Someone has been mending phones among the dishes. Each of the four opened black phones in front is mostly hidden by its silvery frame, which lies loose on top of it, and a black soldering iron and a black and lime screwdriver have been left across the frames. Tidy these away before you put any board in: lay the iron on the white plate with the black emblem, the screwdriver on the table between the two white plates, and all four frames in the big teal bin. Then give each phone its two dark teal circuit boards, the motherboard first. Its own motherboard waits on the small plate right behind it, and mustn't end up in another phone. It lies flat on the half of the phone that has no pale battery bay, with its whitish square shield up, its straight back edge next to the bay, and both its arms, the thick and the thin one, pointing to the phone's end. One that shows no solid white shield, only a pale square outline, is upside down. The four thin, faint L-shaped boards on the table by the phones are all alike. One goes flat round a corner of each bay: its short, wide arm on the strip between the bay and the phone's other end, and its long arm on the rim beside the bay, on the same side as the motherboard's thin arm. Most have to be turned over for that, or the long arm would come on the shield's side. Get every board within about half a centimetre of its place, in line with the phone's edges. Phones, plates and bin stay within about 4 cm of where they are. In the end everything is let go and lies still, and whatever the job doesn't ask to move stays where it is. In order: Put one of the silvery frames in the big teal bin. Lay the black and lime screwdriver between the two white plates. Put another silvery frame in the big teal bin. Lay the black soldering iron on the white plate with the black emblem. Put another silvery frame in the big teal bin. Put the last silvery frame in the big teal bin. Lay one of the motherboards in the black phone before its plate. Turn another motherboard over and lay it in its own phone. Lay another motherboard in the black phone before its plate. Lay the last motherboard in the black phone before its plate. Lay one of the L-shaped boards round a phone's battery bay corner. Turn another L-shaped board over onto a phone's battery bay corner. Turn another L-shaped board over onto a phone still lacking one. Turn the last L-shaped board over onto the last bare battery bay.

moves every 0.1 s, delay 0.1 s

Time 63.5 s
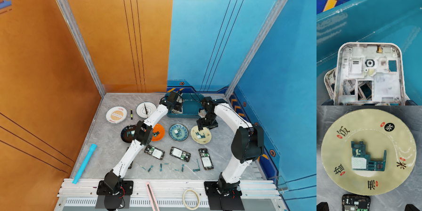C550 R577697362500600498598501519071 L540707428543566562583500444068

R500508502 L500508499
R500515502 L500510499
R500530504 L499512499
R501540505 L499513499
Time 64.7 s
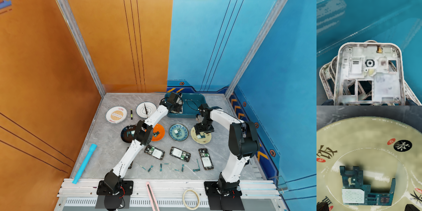C550 R577714364500600499598501519071 L540711427542568560583499444068

R501516501 L501497501
R502517501 L501497501
R502516501 L501498501
R502513501 L500498501
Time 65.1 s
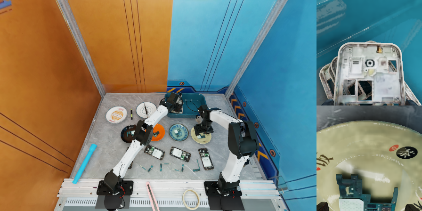C550 R577717364500600499598501519071 L540711427542567561583499444068

R501510500 L500498501
R501508500
R502507499
R502507498
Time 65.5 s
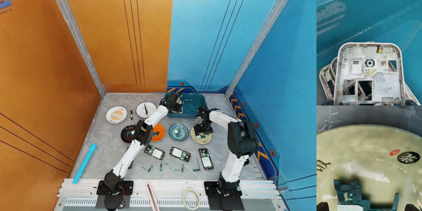C550 R577718365500600499598501519071 L540711427542567561583499444068

R502507498
R501506498
R501504499
hold
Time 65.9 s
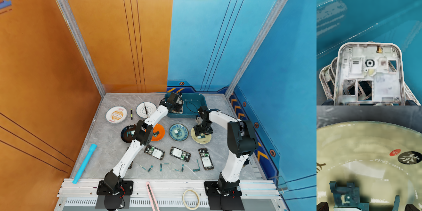C550 R578720364500600498598501519071 L540711427542567561583499444068

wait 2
R500502500
R500504500
R500504500
R500503500
R500503500
R500503500
R500503500
R500503500
R500503500
R500503500
R500503500500500500481
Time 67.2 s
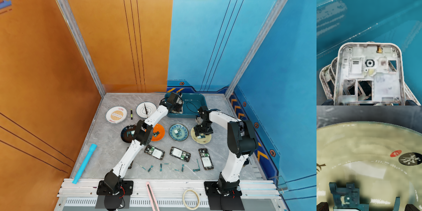C550 R578720364499600498598501519071 L540711427542567561583499444068

R499503500500500500481
R500503499500500500490
R500503499499500499494
R500503499499500500494
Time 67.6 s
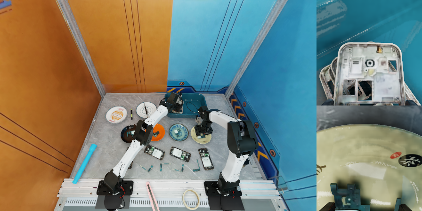C550 R577720364499600499598501519058 L540710427542567561583499444068

R500503499499500500495
R500503498499500500505
R500503498
R500503499
R500503499
R500503499
R500503499
R500503499
R500503498
R500503499 L500500499500500500514
R500503499 L500500500500500500509
R500503499 L501500500500500500505
R500503499
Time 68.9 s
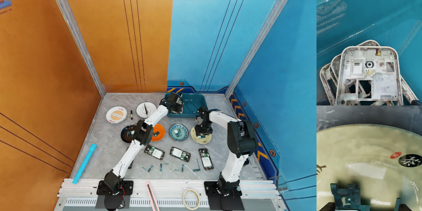C550 R577720364499600499598501519058 L540711427542567561583499444078

R500503499 L501499501
R500503499
R500503499 L500503501
R500503499 L500493499501500499500
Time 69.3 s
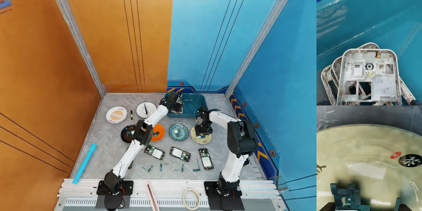C550 R577720364499600499598501519058 L540709427542567561583499444077

R500503498 L499484499502500498500
R500503499 L498473497504500497500
R500503499 L499454498508500495500
R500503499 L500441499510500493500
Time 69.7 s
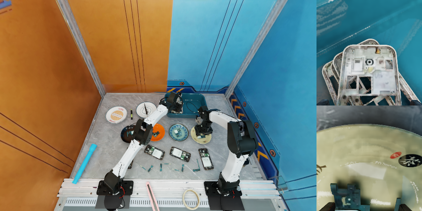C550 R577720364499600499598501519058 L539708426542568561583499444077

R500503499 L502449503510500493500
R500503499 L498455498509500494500
R500503499 L493465490506500496500
R500503499 L491472487504500497500
